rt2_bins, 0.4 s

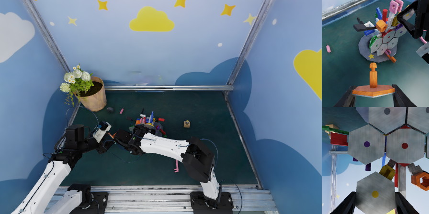R 312 6 194, 86 -27 -43, 29 96 -2, 54. L 254 197 184, 60 -58 -55, -69 -72 0, 53. Camera -122 -54 889, 63 0 -77, 0 -100 0

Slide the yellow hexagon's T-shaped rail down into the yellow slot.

0 128 128 128 128 128 128 221 128 128 128 128 128 128 223
